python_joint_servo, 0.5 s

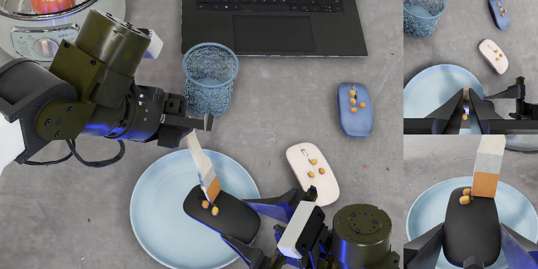R joints 28 83 12 49 -28 -13, 252 -74 64, 49 79 -36, 85 -52 0, 56. L joints -37 94 83 -40 14 -23, 327 1 196, 33 -56 -76, -41 -81 42, 4. Camera 5 3 727, 51 -4 -86, -1 -100 3
right.servo_j([0.494, 1.456, 0.206, 0.856, -0.485, -0.218])
right.gripper.move(0.056)
left.servo_j([-0.654, 1.638, 1.455, -0.698, 0.236, -0.394])
left.gripper.move(0.004)

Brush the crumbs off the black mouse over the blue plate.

right.gripper.move(0.044)
left.servo_j([-0.533, 1.607, 1.418, -0.707, 0.318, -0.282])
left.gripper.move(0.000)
